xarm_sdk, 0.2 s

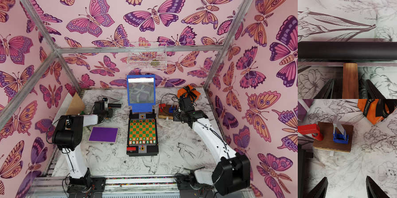R 342 -247 179, 56 -1 -83, -2 -100 0, 60. L 491 266 18, 70 -5 -71, -7 -100 0, 51. Camera -93 -46 888, 63 -1 -78, -2 -100 -1
right.set_servo_cartesian([341.9, -247.0, 178.8, 179.8, -34.4, -0.8])
right.set_gripper_position(550)
left.set_servo_cartesian([491.5, 266.0, 18.3, -179.9, -44.8, -4.0])
left.set_gripper_position(468)

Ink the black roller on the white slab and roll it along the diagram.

right.set_servo_cartesian([331.0, -253.6, 177.2, 179.8, -34.0, 0.6])
right.set_gripper_position(551)
left.set_servo_cartesian([495.5, 264.0, 17.3, -179.2, -45.4, -4.9])
left.set_gripper_position(459)
